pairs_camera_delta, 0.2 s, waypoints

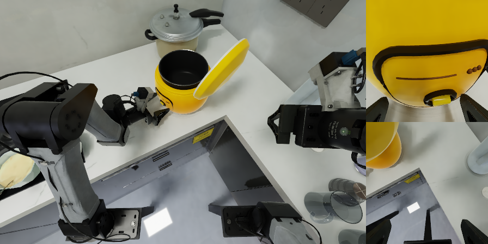R 234 0 315, 0 -11 99, 100 3 0, 92. L -92 -79 611, 80 -44 41, 59 72 -36, 92. Camera 562, 1 -46 -89

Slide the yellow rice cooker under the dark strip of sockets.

R: position x=+0 y=+0 z=+0 rotation rx=+0.1 ry=+0.0 rz=+0.2 grip=+1 | L: position x=+39 y=+8 z=-4 rotation rx=+0.3 ry=+2.5 rz=+3.8 grip=-1
